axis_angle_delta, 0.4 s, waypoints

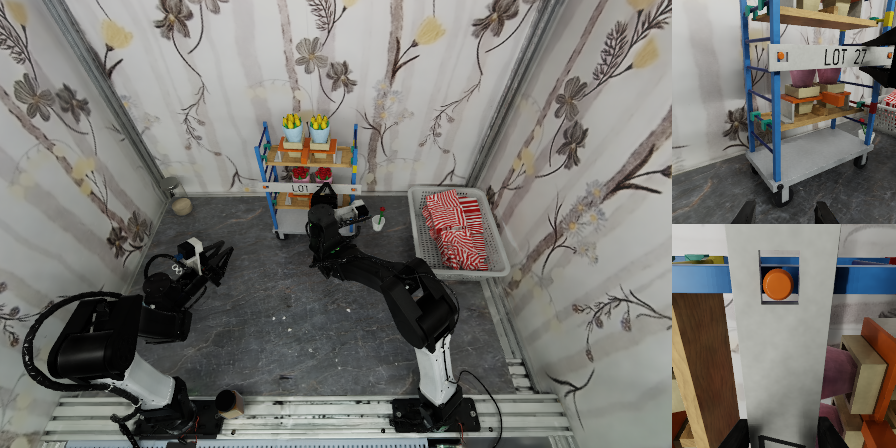R 507 -44 266, 100 -6 1, 1 0 -100, 33. L 368 232 190, 81 -57 10, -58 -82 1, 33. Camera -123 -67 891, 63 0 -77, -1 -100 0

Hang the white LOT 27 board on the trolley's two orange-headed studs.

right position: 0.1 0.1 0.0; rotation: -0.16 -0.99 -0.02 0.2; gripper: 2.2
left position: 0.0 0.0 0.0; rotation: 0.10 -0.99 -0.06 0.1; gripper: 3.3
